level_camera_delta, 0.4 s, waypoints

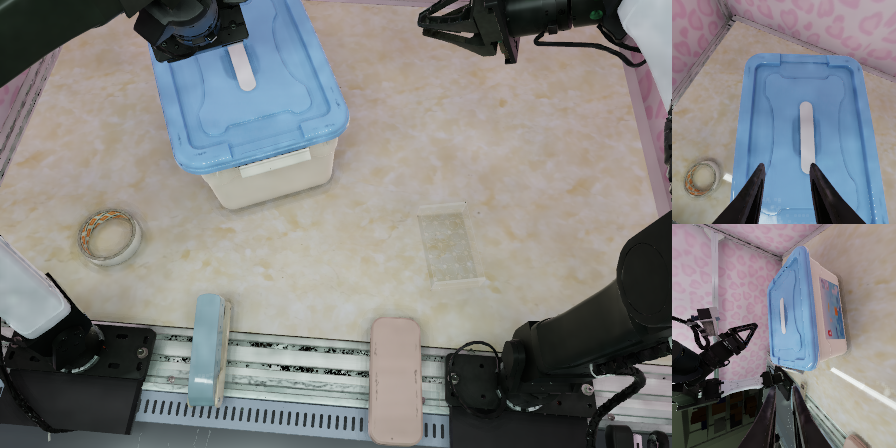R 109 386 435, -85 46 28, 50 86 9, 16. L -164 427 462, -17 78 60, 95 -4 32, 42. Camera 700, 0 90 43, 100 0 0

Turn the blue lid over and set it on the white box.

R500500500500500500501 L487506479496499505501
